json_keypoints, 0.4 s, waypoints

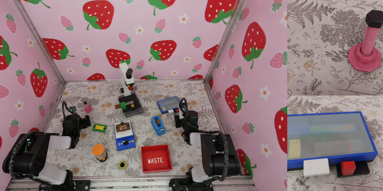R 376 -291 74, 86 11 -49, 17 -98 7, 47. L 371 334 64, 85 24 -47, 25 -97 -4, 95. Camera -141 -67 884, 64 -1 -77, -2 -100 -1
{"right": {"points": [272.1, -305.0, 132.9, 370.0, -258.1, 71.7, 381.6, -324.4, 76.5]}, "left": {"points": [268.8, 305.2, 119.7, 385.1, 278.1, 61.3, 356.8, 389.0, 65.8]}}

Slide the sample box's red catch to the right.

{"right": {"points": [282.0, -303.1, 135.3, 369.0, -245.0, 67.6, 387.0, -309.6, 68.6]}}
